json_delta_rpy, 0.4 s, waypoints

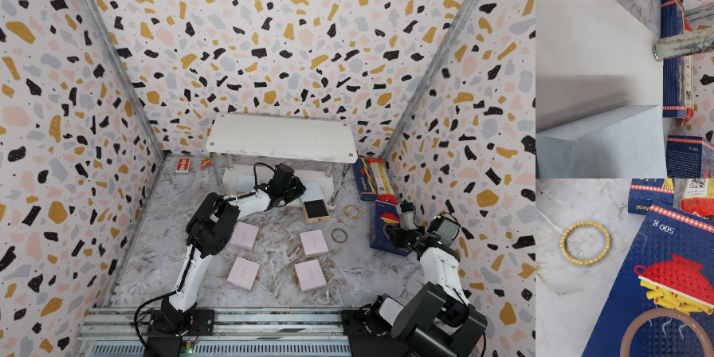R 275 -413 128, 74 7 -67, 10 -99 1, 34. L 463 -113 113, 51 -69 -51, 1 -59 81, 5. Camera -117 52 870, 64 -2 -77, -1 -100 2

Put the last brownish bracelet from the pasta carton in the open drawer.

{"right": {"position": {"x": 14.8, "y": -1.3, "z": -35.4}, "rotation": {"roll": -0.2, "pitch": 0.1, "yaw": -2.0}, "grip": 0.35}, "left": {"position": {"x": -5.5, "y": 7.3, "z": -28.4}, "rotation": {"roll": 2.9, "pitch": 3.0, "yaw": 0.1}}}
